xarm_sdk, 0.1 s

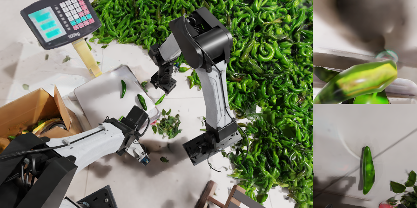R 321 -212 85, -8 12 -99, -91 -41 2, 60. L 162 38 144, 16 6 -98, -32 95 1, 33. Camera -1 -19 830, 34 -17 -93, -46 -89 -1
right.set_servo_cartesian([321.3, -211.8, 84.8, 178.8, 8.2, -65.7])
right.set_gripper_position(541)
left.set_servo_cartesian([162.0, 38.2, 144.3, 179.5, 10.0, -161.6])
left.set_gripper_position(298)

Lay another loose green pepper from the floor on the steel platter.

right.set_servo_cartesian([313.6, -210.8, 80.8, 179.3, 10.2, -66.2])
right.set_gripper_position(546)
left.set_servo_cartesian([196.9, 54.5, 167.3, 178.9, 10.1, -153.2])
left.set_gripper_position(271)
